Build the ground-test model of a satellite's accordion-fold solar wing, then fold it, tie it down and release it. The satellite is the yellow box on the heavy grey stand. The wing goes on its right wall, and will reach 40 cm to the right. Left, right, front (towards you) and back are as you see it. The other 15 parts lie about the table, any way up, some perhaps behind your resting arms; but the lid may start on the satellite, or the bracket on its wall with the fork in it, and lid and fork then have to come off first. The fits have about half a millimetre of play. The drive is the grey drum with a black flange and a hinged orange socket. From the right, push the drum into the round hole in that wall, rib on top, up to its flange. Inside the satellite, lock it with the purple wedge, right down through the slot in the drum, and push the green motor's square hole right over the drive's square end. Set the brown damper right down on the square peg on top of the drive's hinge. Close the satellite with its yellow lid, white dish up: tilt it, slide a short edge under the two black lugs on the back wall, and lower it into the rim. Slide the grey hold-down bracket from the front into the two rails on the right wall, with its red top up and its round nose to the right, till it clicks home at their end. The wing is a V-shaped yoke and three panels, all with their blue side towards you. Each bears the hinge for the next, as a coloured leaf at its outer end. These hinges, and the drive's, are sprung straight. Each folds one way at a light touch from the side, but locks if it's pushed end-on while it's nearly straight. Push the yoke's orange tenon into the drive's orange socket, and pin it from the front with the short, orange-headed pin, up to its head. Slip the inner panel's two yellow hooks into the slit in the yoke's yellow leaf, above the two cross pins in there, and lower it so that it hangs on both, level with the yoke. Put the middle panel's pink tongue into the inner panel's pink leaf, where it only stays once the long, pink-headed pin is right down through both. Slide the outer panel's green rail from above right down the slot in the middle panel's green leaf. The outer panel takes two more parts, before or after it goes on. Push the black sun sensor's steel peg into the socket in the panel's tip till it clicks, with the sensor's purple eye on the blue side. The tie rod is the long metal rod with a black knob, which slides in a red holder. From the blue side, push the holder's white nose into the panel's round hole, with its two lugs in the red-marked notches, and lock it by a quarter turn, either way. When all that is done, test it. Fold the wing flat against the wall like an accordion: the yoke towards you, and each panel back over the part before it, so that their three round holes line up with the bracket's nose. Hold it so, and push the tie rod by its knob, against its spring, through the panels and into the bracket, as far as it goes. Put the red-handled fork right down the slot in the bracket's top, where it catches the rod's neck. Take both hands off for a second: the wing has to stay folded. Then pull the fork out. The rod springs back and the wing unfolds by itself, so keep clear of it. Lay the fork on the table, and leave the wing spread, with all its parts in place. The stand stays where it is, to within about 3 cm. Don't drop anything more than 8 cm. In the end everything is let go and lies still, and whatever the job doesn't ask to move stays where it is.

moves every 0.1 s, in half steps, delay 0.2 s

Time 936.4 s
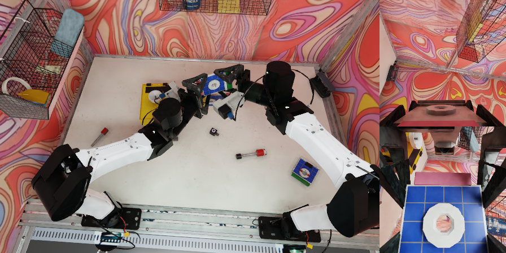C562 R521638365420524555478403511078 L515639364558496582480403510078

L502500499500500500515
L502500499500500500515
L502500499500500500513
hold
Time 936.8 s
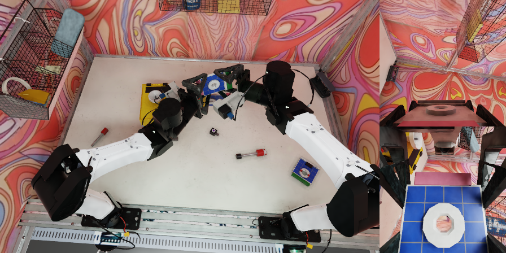C562 R521638365420524554478403511078 L515639364557496582480403510084

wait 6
L490502490
L483502483
L481502481
L479490478
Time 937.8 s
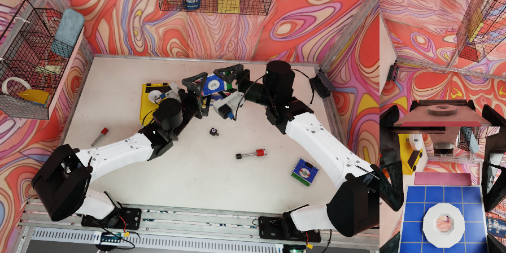C562 R521638365419524554478403511078 L515640364558497582480403511091

R501496502 L482488479
L482488479
L480490480
L480490483
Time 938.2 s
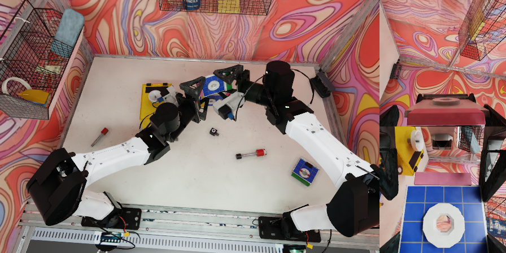C562 R521639365419525553478403511078 L513641361559497581480403511091

L480492483
L481492484
L486492488
L488494494
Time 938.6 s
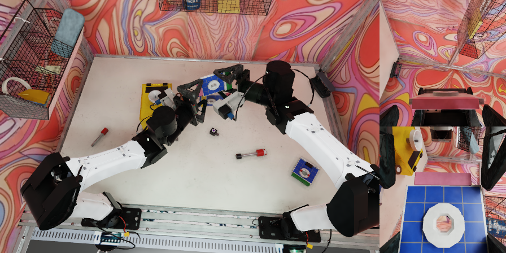C562 R521638365419524554478403511078 L512641358559497581480403511091

L492494496
L490494497
L490494497
L490494497
L492494496
L490494497
L492494496
L493496498
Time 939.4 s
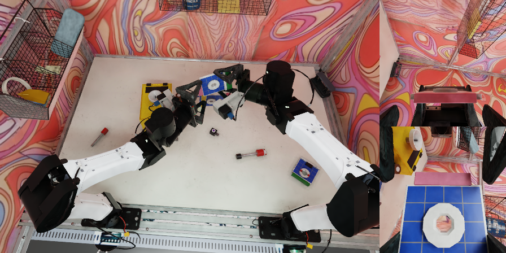C562 R521638365419524554478403510078 L511641357558497581480403510091

L493496498
L494496499
L493496498
L494494499
L494494499
L494494499
L494494499
L494494499
L494494499
L496496498
hold
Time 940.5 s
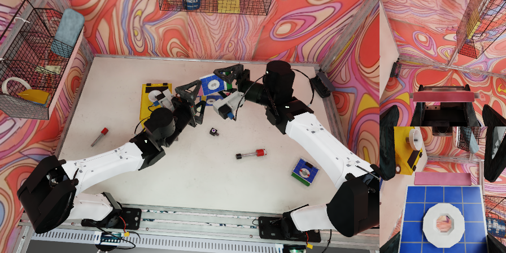C562 R521638365419524554478403510078 L511640357558497581480403510091

hold
hold
L493470498500500500460
L488442494502502499460
L485414486503506498469
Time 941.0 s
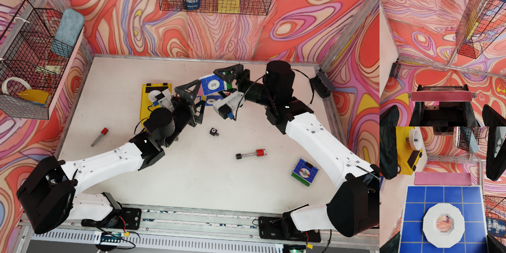C562 R521638365419524554478403510078 L510640357558497581480403510082

L484392485505508494489
L486398481504510495494
L482412479502508499500
L479424478500508500500
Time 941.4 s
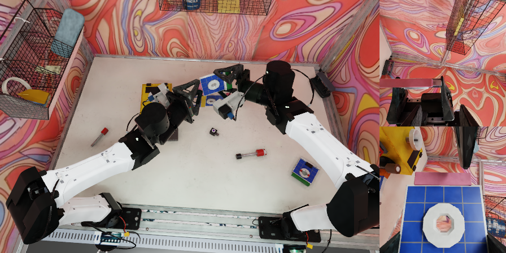C562 R521638365419524554478403510078 L508627354559493580477403508041

L477424475498510501500
L483446483498508501500
R500504497492502503490 L479446478500508500500
R503506498488506504490 L475448473498508501500
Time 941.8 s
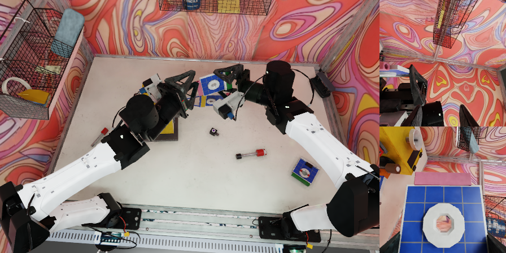C562 R521638365419524554478403510078 L504614350562491578476403507041

R503508498482508506490 L469434468500508500500
R505508496484508505490 L474438475500506497500
R506510495479510505490 L470440470502508496500
R508510491475512506490 L471450467499508498500
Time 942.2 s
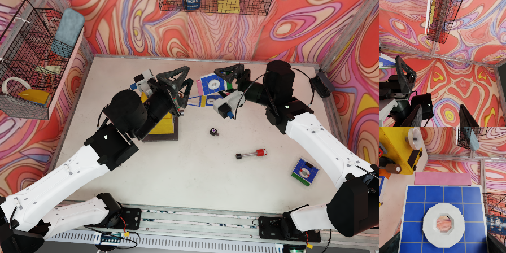C562 R522639365420524555480403514078 L500606345564490576476403507041

R510512490469514508490 L465444459499510498500
R506510491475512506490 L473450467500508497500
R504512489473512507490 L468448464500508497500
R504512489472512509490 L466456461499508498500
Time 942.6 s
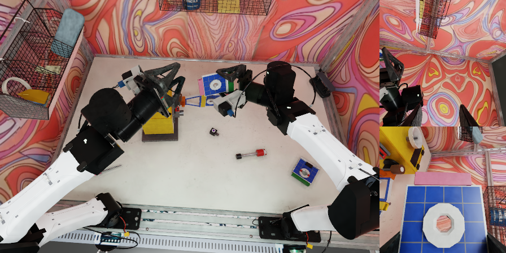C562 R523639365423528557484404525078 L495597340566488574475403506041

R507512485467514509490 L458452454499508498500
R509512486464516512490 L450446442500508497500
R509514486464518512490 L448446439499510498500
R509512486466518511490 L455458446497510500500
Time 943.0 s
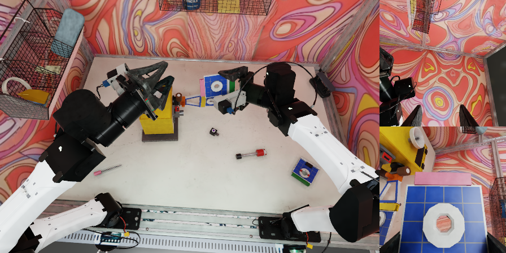C562 R524641364425532558490408537078 L489590333568486572475403505041

R511512484462522513490 L446484458495500506500
R514514482458524514490 L438506466492494513500
R511510487467520512490 L455518483492492513500
R512510486468520511490 L463536510491486519500
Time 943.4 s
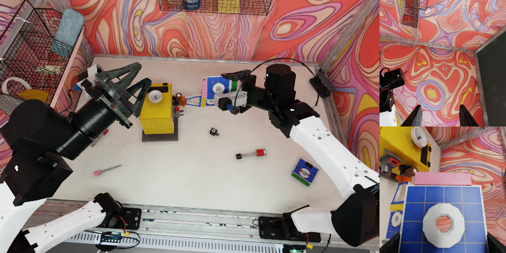C562 R526643363429538560499415552078 L478582323568483571473404503041

R512510486467522512490 L472550533492480523500
R511508484471520511490 L474552542492478523500
R513506483469522513490 L472560543492476523500
R514508482468524511490 L466564545491474524500
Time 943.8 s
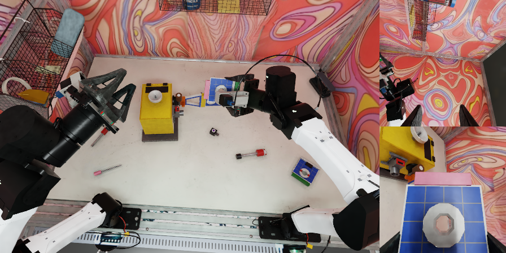C562 R529645361434543561509424564078 L471586325562491578481402504041

R513508483470522510490 L465556541493476520500
R514510482468524511490 L458556541492474523500
R516508481469526513490 L454560542492474523500
R514502482474524512490 L457554536493476520500
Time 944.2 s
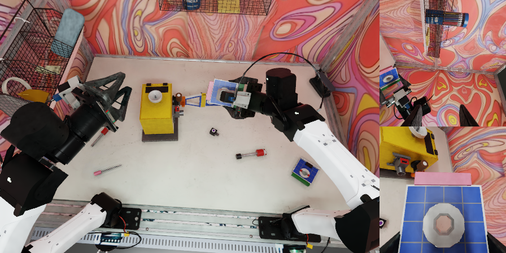C562 R531648359438549562520434572078 L466596331552501585491401507041

R516502481474526512490 L453558534491474522500
R519506481471528511490 L451558531489474523500
R518508484473526510490 L450554530490474520500
R519508481473528510490 L443558527487474522500
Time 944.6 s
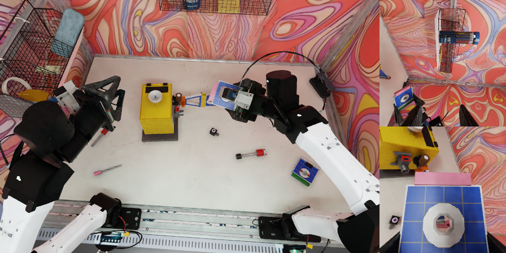C562 R534649357443554562532444577078 L459605336540510591501401511041

R520504480474528512490 L439562525487474522500
R517500480476526511490 L442558523487476522500
R519500479476528511490 L443562517485476521500
R519502479476530511490 L441562514484476522500
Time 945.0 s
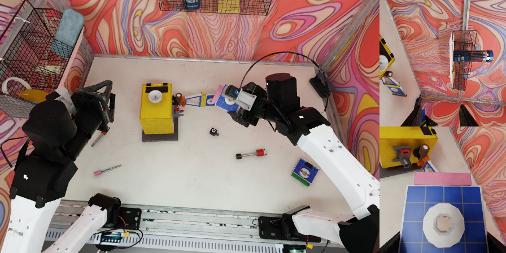C562 R537652355449560562544456578078 L451614340525519595509402518041

R517500480478528511490 L439560512484476519500
R519496479478530511490 L436562507483474520500
R522498476478530511490 L434564504481474521500
R521498477480530510490 L437560502481476519500
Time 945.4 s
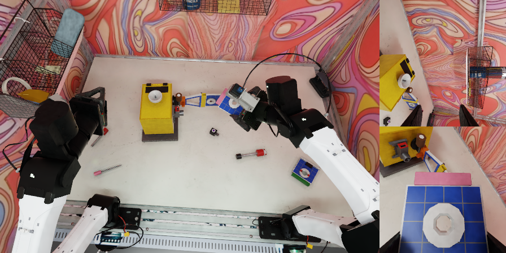C562 R540654352455565562557467576078 L442624342511529595516405527041

R522498476480530510490 L433562497480476520500
R522498476480532510490 L432564493479476518500
R522498476480530510490 L436562490479478518500
R524498475482532509490 L434564484477476517500
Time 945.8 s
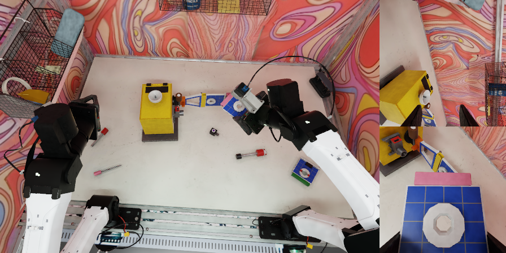C562 R544655348462570561568477569078 L432633342497538593520410538041

R525496474482534509490 L434564481476476515500
R524494475483532507490 L436564477476478515500
R527494475483534507490 L435564473473478515500
R528496474483534507490 L436566467473478515500
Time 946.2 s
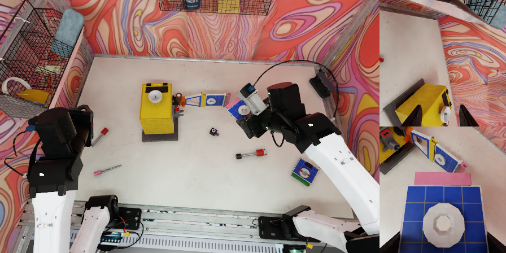C562 R547657345468574559579486560078 L422643340482547587522416550041

R527496473483534507490 L441564467474478512500
R527496473486532508490 L443566460471478511500
R525494474488532507490 L444566457471478511500
R525494477489530506490 L444564454473478510500
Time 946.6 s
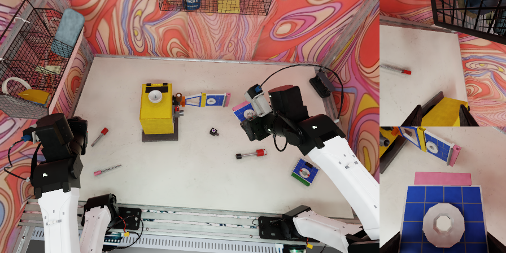C562 R551658341474578557588494548078 L413653335470556578520424562041

R523496478488528504490 L448566449470478507500
R520496480490526503490 L451566447468480504500
R519494481491522502490 L458562449467482502500
R513492488496516501490 L471570454464484492500
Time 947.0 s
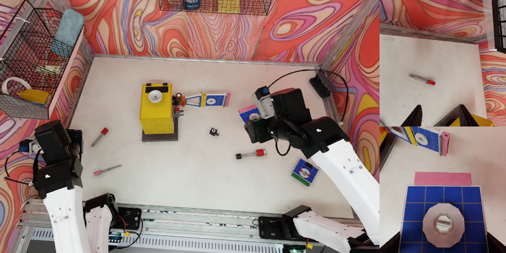C562 R555658337480581556594499535078 L405663329459564566515434574041

R510488493498510501490 L483578460463488480500
R505488496 L492582469462488468500
R503488498 L504580475464490462500
R502488499 L517572483468492457500
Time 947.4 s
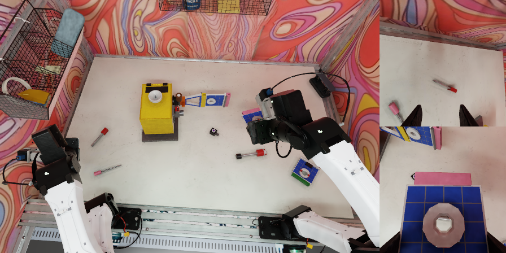C562 R556659336483582554596501528078 L400672322457574551506446584041

R502488499 L521562482473490453500
R502488499 L523552481474486452500
R502488499 L523544481477484452500
R502488499 L525536484480482453500
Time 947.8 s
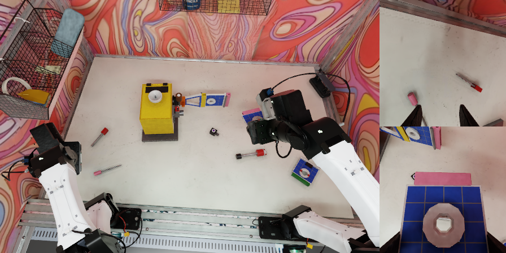C562 R556659336483582554596501528078 L401685319472590534494463593041

R502488499 L527534483479480451500
R500492500 L530532480479478451500
L531526482479478451500
L533524481480478453500
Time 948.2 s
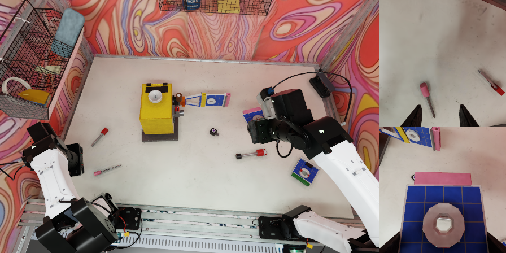C562 R556658336484582555596501527078 L404693317492598521481478596041

L533522481480478455500
L527512485485482466500
L522510489489486476500
L517508493493488483500
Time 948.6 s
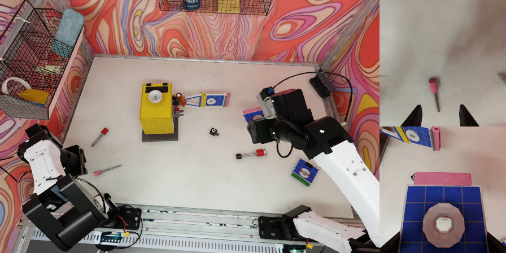C562 R556657335484582555596501527078 L407698315510599511470492595041

L515510494493490488500
L515516494493490488500
L515520494493490488500
L517524493491492487500
